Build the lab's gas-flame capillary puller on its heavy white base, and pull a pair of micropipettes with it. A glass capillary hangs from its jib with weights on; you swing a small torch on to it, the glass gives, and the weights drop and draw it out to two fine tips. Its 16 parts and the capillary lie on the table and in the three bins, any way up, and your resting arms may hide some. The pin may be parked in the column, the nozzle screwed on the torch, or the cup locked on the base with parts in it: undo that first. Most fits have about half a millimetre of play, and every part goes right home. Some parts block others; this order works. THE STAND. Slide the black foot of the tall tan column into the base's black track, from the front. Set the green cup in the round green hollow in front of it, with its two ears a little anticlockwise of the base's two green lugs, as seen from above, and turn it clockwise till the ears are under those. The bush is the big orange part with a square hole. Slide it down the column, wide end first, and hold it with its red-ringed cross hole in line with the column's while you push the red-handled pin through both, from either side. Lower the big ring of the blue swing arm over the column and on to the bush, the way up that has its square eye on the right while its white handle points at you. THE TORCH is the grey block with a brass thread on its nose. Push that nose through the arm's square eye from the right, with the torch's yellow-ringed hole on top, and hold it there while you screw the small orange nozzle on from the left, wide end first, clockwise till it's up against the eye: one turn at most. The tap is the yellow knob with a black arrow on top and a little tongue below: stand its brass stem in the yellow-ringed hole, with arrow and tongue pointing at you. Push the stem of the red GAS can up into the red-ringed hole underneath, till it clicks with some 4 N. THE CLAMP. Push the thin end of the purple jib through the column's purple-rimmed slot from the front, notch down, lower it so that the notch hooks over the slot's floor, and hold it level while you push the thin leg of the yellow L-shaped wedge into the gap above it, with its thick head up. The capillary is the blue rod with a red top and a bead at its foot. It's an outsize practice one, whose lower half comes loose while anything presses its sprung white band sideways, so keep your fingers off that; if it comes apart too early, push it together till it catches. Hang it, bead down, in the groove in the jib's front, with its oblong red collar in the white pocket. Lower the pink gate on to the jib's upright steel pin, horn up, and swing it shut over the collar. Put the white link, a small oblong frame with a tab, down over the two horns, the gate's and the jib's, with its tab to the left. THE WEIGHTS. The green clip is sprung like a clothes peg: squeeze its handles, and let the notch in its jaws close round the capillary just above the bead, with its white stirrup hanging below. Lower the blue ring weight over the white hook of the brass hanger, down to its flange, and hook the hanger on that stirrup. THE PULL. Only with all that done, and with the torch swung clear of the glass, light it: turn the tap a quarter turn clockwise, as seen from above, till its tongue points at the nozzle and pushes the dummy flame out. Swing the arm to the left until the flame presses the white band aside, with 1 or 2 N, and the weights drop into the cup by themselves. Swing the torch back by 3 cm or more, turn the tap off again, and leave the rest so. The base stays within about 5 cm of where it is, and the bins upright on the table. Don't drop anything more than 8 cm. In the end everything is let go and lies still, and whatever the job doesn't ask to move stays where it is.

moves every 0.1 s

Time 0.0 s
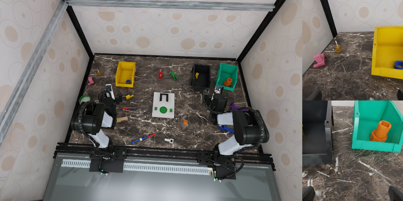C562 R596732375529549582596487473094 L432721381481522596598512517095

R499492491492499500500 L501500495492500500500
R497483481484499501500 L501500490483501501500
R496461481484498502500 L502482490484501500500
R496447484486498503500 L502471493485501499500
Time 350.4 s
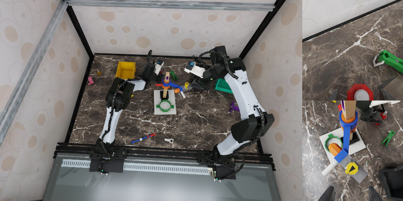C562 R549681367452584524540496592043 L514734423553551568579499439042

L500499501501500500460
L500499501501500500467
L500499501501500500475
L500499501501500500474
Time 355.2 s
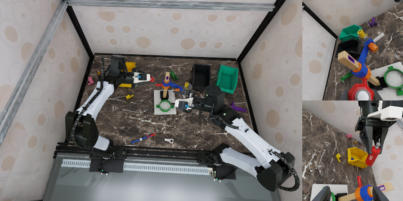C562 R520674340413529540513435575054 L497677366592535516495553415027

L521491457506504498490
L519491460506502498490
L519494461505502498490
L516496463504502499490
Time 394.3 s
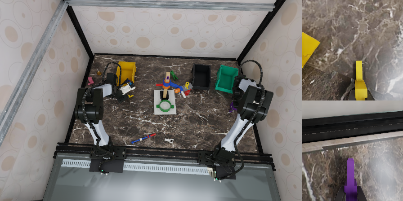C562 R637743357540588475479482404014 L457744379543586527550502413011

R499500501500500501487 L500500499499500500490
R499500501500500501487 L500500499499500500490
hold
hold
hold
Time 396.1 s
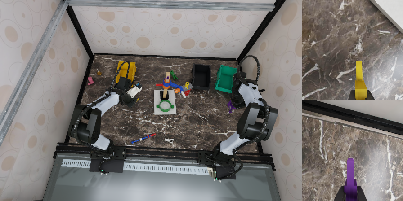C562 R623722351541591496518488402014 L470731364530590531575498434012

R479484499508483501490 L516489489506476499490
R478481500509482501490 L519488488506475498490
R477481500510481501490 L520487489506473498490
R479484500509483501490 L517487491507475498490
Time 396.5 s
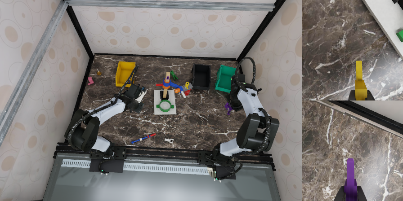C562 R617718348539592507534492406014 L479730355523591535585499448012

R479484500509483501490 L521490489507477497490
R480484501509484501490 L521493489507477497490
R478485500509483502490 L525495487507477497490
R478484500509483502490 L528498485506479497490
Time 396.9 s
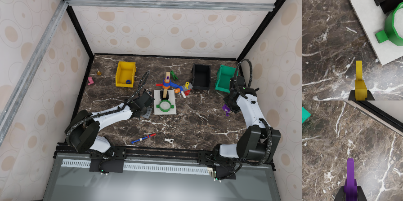C562 R611714346536592517548497412014 L489730347518590540592499461012

R477484499509482502490 L528500487506479498490
R477485499509482502490 L530498490507479497490
R482489500507486501490 L523492500508483496490
R482489500507487501490 L524491499508484496490
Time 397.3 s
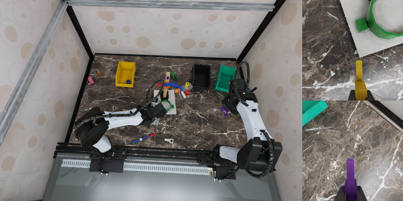C562 R606711345532591526560502420014 L498733339512590542596501472012

R481489499507486502490 L526493496508484496490
R478487497508484502490 L533496490507484497490
R483488498507487502490 L525495494506487497490
R481488499507486502490 L523496496506488497490
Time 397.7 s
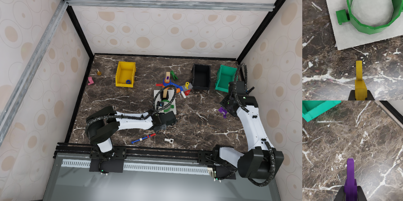C562 R601708343527590533570505428014 L508734334508589545598500481012

R480489498507485502490 L526496495507489497490
R476487497508483502490 L534499492507490497490
R482488499507487502490 L526498494506492497490
R479486498508485502490 L516504501506495497490
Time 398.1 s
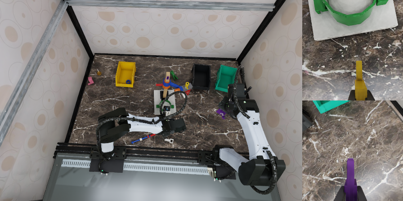C562 R596705341522590539578508438014 L517737328507588546599499486012

R474484497509481503490 L510510506506497498490
R468479495511477503490 L506514508505499500490
R466477494512475504490 L501516508505499501490
R465479494511474504490 L500508508505499500490
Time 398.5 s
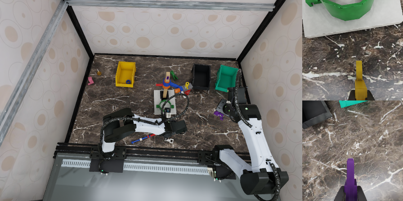C562 R589700339511587548589513456014 L518741328506588546599500488012

R466480495510475503490 L499503508505499499490
R473484498508481503490 L500499508505499499490
R476483499509483503490 L499499508505499500490
R479482501509485503490 L498499507505499500490
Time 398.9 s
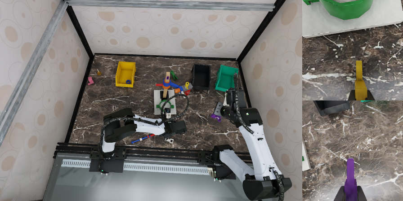C562 R582698336501586551595515473014 L518742329506588547599499488012

R479479501511485504490 L498499507504499500490
R481478502511487504490 L498499506504499501490
R484479504511490504490 L499499505
R485479505510491503490 L499499503
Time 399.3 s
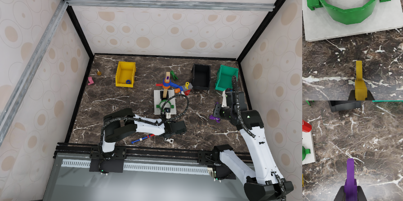C562 R579697334495585552597516483014 L518742330506587550599500488012

R486479506511492503490 L500500502
R486478505511492504490
R486477505511492504490
R487477505511493504490
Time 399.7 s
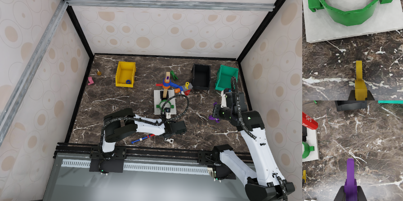C562 R577695334492584553598517488014 L518742330505586550599501488012

R488479506511494504490
R490482507510496504490
R492483507509497503490
R492484507509497503490
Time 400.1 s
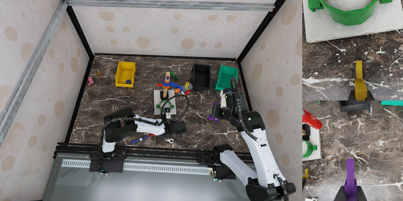C562 R576694333491584554598517490014 L518742330505586550599501488012

R493484507509497503490
R493483507509498504490
R494484508509498503490
R495487508507498503490
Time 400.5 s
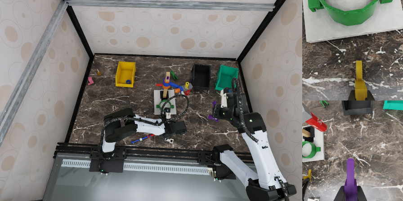C562 R575692334489581558598519493014 L518742330505586550599501488012

R496492506505499502490
R498496504
R500498502
hold
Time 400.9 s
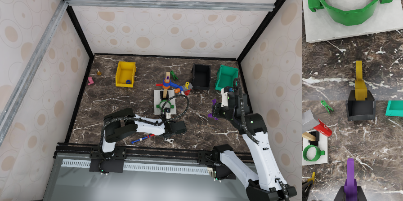C562 R574690335487578561598521494014 L518742330505586550599501488012

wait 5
L501501501
L501503502500500499490
L501505502
L500506501
L499506501
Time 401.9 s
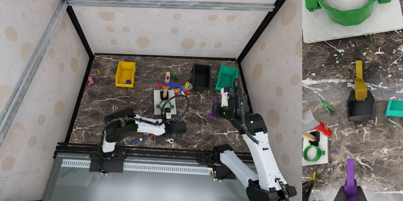C562 R574690335487578561598521494014 L518742330506586551599500488012

L498505500
L496505500
L495505500
L496505500
L495505500
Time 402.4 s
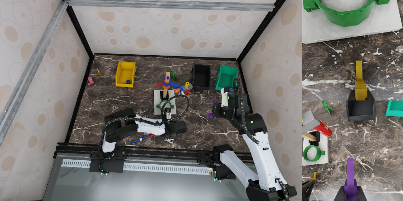C562 R574690335487578561598521494014 L519743331507586551599499488012

L495505500
L496504499
L499502500
hold
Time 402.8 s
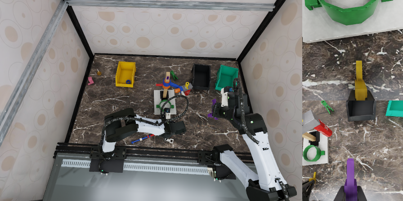C562 R574690335487578561598521494014 L518744331506586551599500488012

hold
hold
hold
L500501499499500500525
L499501499499500500525
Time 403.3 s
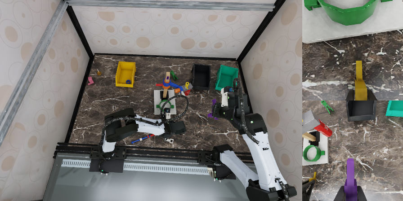C562 R574690335487578561598521494014 L518744331506586551599500488025

L499500499499500500520
hold
hold
hold
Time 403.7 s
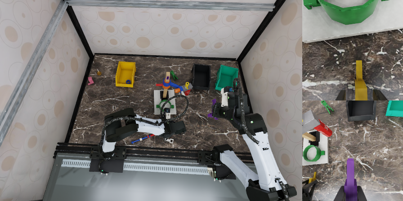C562 R574690335487578561598521494014 L518744331506586550599500488036

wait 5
L499486493501501501500
L497474485
L497461479502502500500
L505458484505506495500
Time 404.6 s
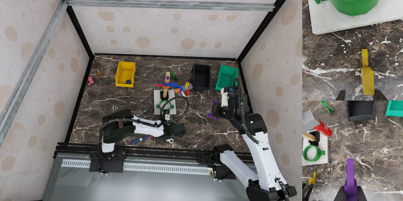C562 R574690335487578561598521494014 L515740326505587549599503485036

L511461493507509492500
L512469500509510491500
L510476502510512492500
L509475501511516491500
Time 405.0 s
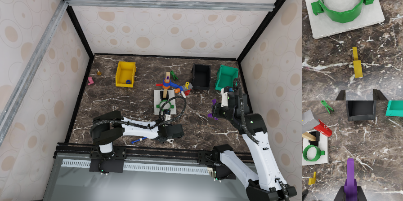C562 R574690335487578561598521494014 L516733324515585551597498475036

L510471501512519488500
L510466501514521486500
L511464502514522485500
L513464501514523485500
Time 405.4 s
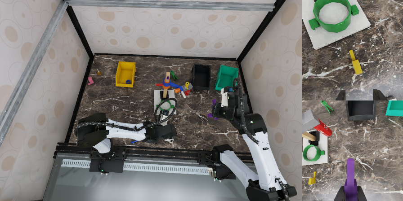C562 R574690335487578561598521494014 L514728323532578554590493456036

L514464499513524485500
L515465497512525485500
L515464497512525485500
L515464496512525484500
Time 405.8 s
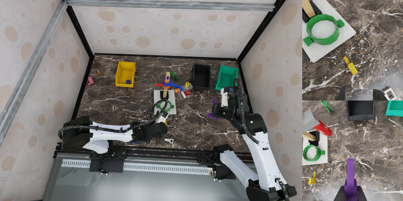C562 R574690335487578561598521494014 L513722322551570551576491436036

L515463495512526484500
L515462494512526483500
L515461493512527483500
L515460492512527482500
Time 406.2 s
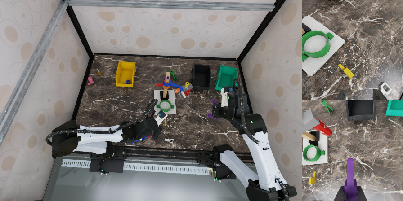C562 R574690335487578561598521494014 L512717321567561542560490420036

L514459491512528482500
R487501501501507501490 L513457489513528481500
R475501502502513502490 L513456488513529481500
R464502501502512502490 L512457488513527482500
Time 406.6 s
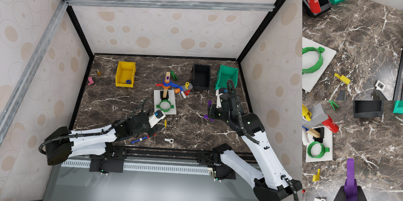C562 R566691333485579560598521497014 L511711320581551530540491409036

R467501504503514503490 L512459488513525482500
R471499507504514503490 L510461488512523483500
R469496507505512503490 L509462488512522483500
R465494506505509504490 L508460490512521483500
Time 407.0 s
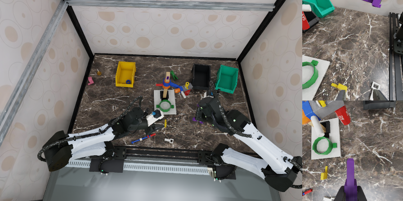C562 R554695332488581558598519494014 L511707319589543517522493403036

R464492506506508504490 L507461490512521483500
R462489507506507505490 L506461490513521484500
R462488506506507505490 L505461490513521484500
R464488506506507505490 L505462490513520484500
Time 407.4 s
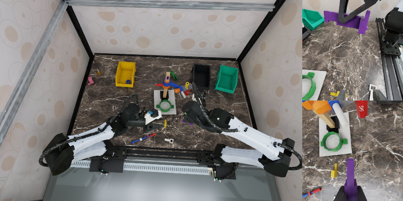C562 R541697331488581557598519494014 L510703318593535506507497400036

R475489507506506505490 L506465491511516486500
R480490506505505504490 L507467494510513487500
R482489506505504503490 L506468498510510488500
R480489505505503502490 L506468502510508489500
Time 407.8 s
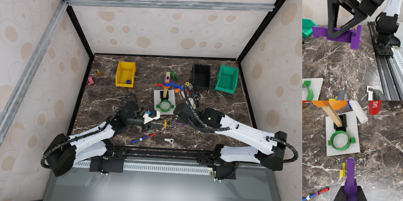C562 R534697330487581557598520494014 L509701317595531498498499400036

R482491505504503502490 L506468503509507489500
R486491505504503502490 L507467502509506489500
R488490505504503502490 L507467503509505489500
R489490505505502502490 L507467503509505490500
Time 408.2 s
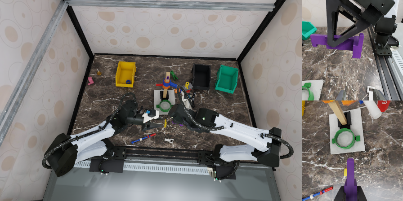C562 R529698330487581557598519495014 L509701318595530496496500400036

R489490505505502501490 L507467504509505490500
R490491505504502501490 L507468504509505490500
R490491506504502501490 L506470503509504491500
R494491506504503501490 L506471502508504491500
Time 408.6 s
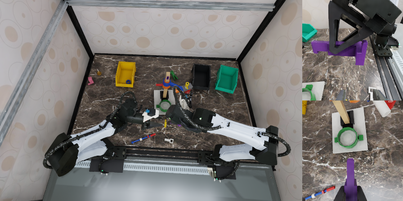C562 R527698330487581556598519496014 L509700318596529495495501400036

R496490506504503502490 L506471502508504491500
R497490506504503502490 L506471502508503491500
R497490506505503502490 L507471502508503491500
R497490506505503502490 L506475501507503492500
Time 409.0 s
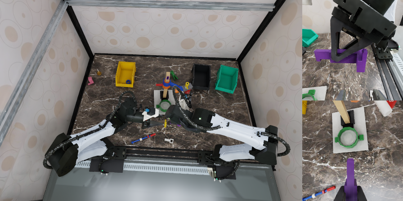C562 R527698330487581557598519496014 L509696319597525495493505400036

R498490506504503501490 L504483500505502494500
R498491506504503501490 L502492499503501497500
R499494504503502500490 L501497500
R501499502
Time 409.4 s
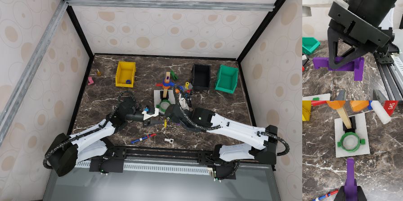C562 R526695331487579560598521494014 L510693319598521494492508401036

hold
hold
hold
hold
L505501501502500500493
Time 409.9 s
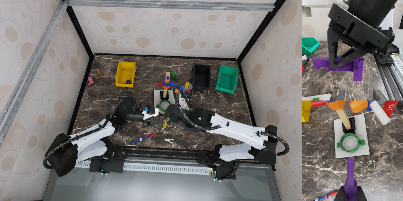C562 R526695331487579561598520494014 L510692319598521494492509401035

L511501501505500499493
L513503502504500499495
L513504502503500499500
L511503504503499499500
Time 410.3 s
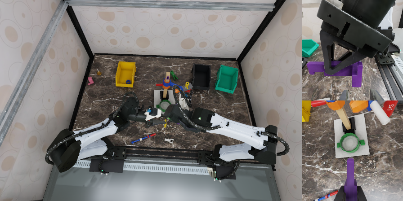C562 R526695331488579561598520494014 L514694318598520492490511401029

L510502503502498499500
L510501503
L510501503
L510502504
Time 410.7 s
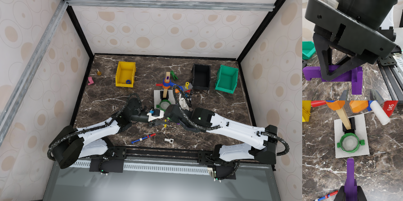C562 R526695331488579561598520494014 L516694318598520492489513401029

L510502504
L510502504
L509502503
L509503502499498501500
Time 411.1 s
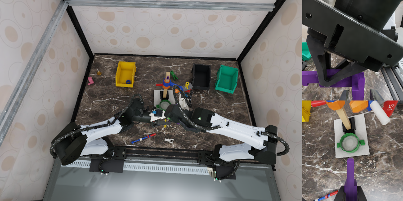C562 R526695331488579561598520494014 L519695318598520492489514402029

L508503502
L506502502
L504502503
L502502503
